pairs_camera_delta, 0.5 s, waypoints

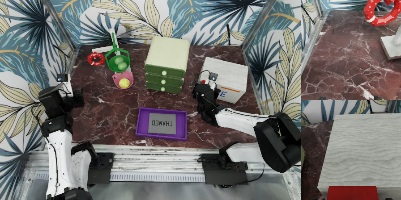R 280 -73 845, 29 -60 74, 95 28 -15, 65. L -333 -41 754, -6 -53 84, 100 -7 3, 45. Camera 844, -2 -48 -88

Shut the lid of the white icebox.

R: position x=-4 y=+24 z=-35 rotation rx=+0.8 ry=+1.7 rz=-0.2 grip=+1 | L: position x=+0 y=+0 z=+0 rotation rx=+0.2 ry=+0.2 rz=-0.1 grip=+1
